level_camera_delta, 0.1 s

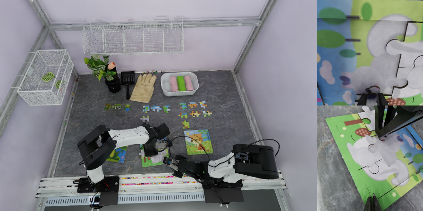R 50 951 244, -68 60 41, 33 -24 91, 0. L -45 952 303, 0 100 0, 18 0 -98, 12. Camera 970, 0 85 53, 100 0 0

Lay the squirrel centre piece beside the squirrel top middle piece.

R501502499499500498500 L499486499500500500488
